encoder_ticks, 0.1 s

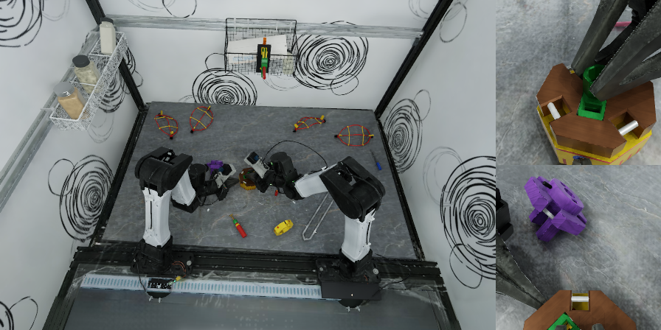R joints 38 110 46 31 -19 -12, 334 30 60, 41 75 -52, 87 -49 -1, 18. L joints -19 120 24 69 39 18, 318 83 26, 47 -81 -34, -86 -50 -1, 0. Camera -197 24 930, 55 1 -84, 4 -100 1
2480,3303,2572,2405,1835,1910,18,1831,3411,2326,2828,2489,2249,0

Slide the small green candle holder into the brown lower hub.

2481,3303,2572,2405,1837,1912,0,1831,3411,2326,2828,2489,2249,0
